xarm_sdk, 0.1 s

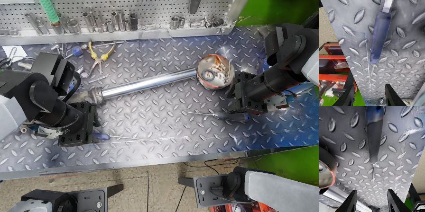R 226 -248 102, 5 23 -97, -98 20 0, 46. L 182 139 83, -8 -29 -95, 100 -4 -7, 46. Camera 59 0 552, 37 -8 -93, -10 -99 5
right.set_servo_cartesian([226.3, -248.2, 102.3, -179.8, 13.3, -101.6])
right.set_gripper_position(423)
left.set_servo_cartesian([181.9, 138.8, 83.0, -175.9, 16.9, 89.0])
left.set_gripper_position(422)

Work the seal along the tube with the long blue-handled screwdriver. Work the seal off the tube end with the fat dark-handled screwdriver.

right.set_servo_cartesian([226.3, -248.0, 102.2, -179.8, 13.3, -101.5])
right.set_gripper_position(420)
left.set_servo_cartesian([192.1, 136.6, 103.8, -179.4, 17.6, 87.5])
left.set_gripper_position(426)
